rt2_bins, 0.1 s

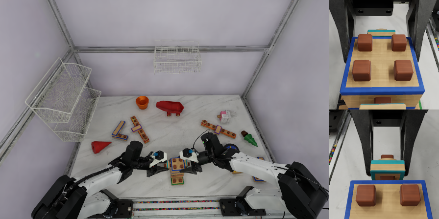R 168 -26 119, -5 87 -50, 100 6 1, 63. L 164 47 114, 5 -92 -40, -100 -6 1, 31. Camera -127 62 878, 65 -1 -76, -2 -100 0

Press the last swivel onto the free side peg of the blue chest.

0 128 128 128 128 128 128 196 128 128 128 128 127 128 255
